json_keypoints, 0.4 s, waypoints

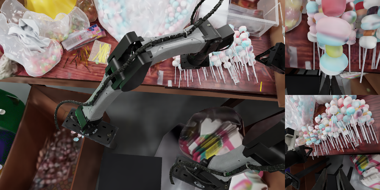R 391 -244 241, 34 46 -82, 16 -89 -43, 22. L 366 -44 94, 17 6 -98, 41 -91 2, 3. Camera -65 -25 814, 32 14 -94, 40 -92 0
{"right": {"points": [350.0, -298.6, 339.7, 387.6, -225.2, 250.1, 394.1, -262.3, 232.2]}, "left": {"points": [346.0, -50.6, 212.1, 370.5, -54.4, 94.1, 361.2, -33.5, 93.7]}}

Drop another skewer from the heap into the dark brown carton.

{"right": {"points": [350.1, -298.7, 339.7, 387.6, -225.2, 250.1, 394.2, -262.3, 232.1]}, "left": {"points": [384.9, 84.3, 245.6, 413.5, 87.0, 128.6, 398.9, 102.2, 127.3]}}
